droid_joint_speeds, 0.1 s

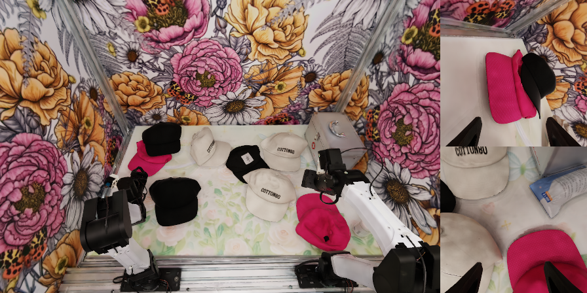R joints 3 68 53 -46 6 21, 293 -305 139, 48 -7 -87, -30 -95 -9, 71. L joints 19 95 22 54 4 -59, 383 421 80, 92 24 -32, 40 -42 82, 70. Camera -133 58 866, 65 0 -76, -2 -100 -1

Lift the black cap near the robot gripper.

[0.27, 0.14, 0.04, 0.24, 0.07, 0.30, 0.25, 0.11, 0.09, 0.02, 0.06, 0.14, -0.32, 0.25]
